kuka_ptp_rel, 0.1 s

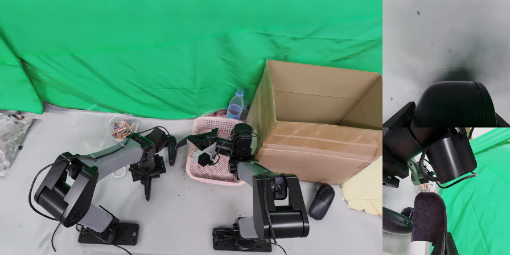R joints 5 83 30 38 -67 -80, 299 -39 185, 29 95 -10, 43 -3 90, 3. L joints -30 87 49 -50 -2 -50, 216 118 36, 4 3 -100, 35 -94 -1, 77. Camera -109 -40 877, 55 0 -84, 4 -100 2

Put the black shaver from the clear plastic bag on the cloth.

R: PTP_REL {A1 0.23, A2 1.06, A3 0.22, A4 2.33, A5 -1.35, A6 -2.54}
R: GRIP(0.0)
L: PTP_REL {A1 0.08, A2 0.11, A3 0.06, A4 -0.01, A5 0.01, A6 0.18}
L: GRIP(35.0)
